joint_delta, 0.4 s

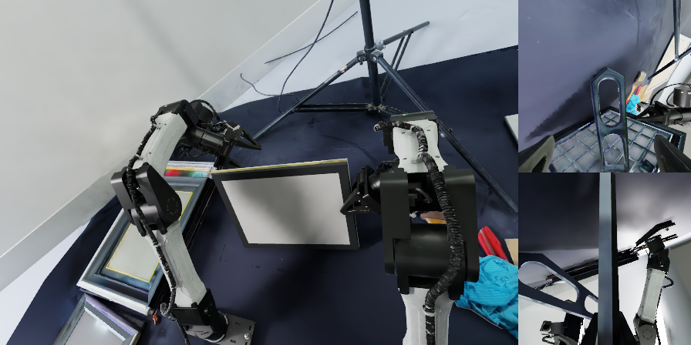R joints 4 117 88 -87 -54 84, 299 -75 139, -31 79 -53, -93 -13 35, 15. L joints 11 126 118 -90 45 -6, 415 191 173, 4 -71 -70, 33 -65 68, 93. Camera 2 -207 746, 48 47 -74, 25 -88 -39

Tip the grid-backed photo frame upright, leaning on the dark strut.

R499515473546503502485 L500500500500500500501
